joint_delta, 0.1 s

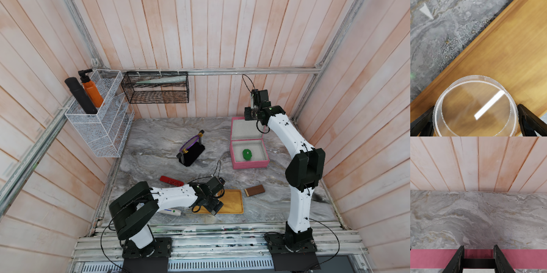R joints 13 119 118 -41 9 8, 566 -195 243, 74 3 -68, 4 -100 0, 34. L joints -58 94 47 -23 -4 -12, 189 30 24, 24 -25 -94, -71 -71 1, 92. Camera -115 59 895, 63 -1 -78, -3 -100 -1

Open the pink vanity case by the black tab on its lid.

R499519527467492501496 L502500501499501502501
